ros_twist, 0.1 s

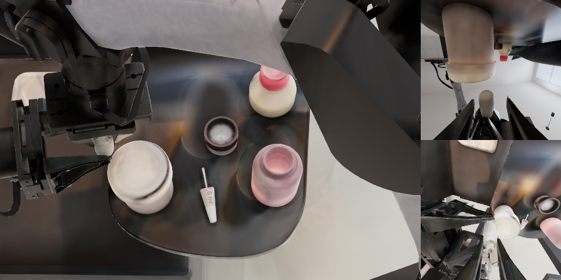R 295 63 757, 1 15 -99, -11 -98 -15, 20. L 305 74 732, -10 -98 -18, 100 -10 -1, 51. Camera -5 9 1328, 40 -9 -91, -32 -95 -5

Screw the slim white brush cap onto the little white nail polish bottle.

right_twist: {linear: {x: 0.000, y: 0.000, z: 0.000}, angular: {x: 0.00, y: 0.00, z: 0.00}}
right_gripper: {position: 0.017}
left_twist: {linear: {x: 0.001, y: 0.003, z: 0.007}, angular: {x: 0.00, y: 0.00, z: 0.00}}
left_gripper: {position: 0.050}
